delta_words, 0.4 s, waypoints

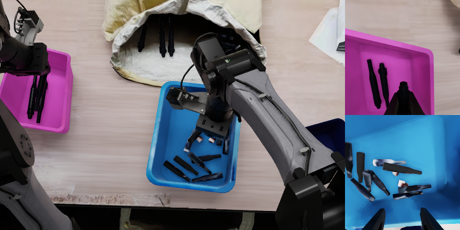R 96 710 261, 0 100 -1, 38 1 93, 50. L -321 704 406, 16 96 22, 99 -15 -5, 14. Camera 812, 0 93 37, 100 0 0

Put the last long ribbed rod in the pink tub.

R down 26 tipaway 0 close 8 L right 2 down 26 away 4 tipaway 0 close 14
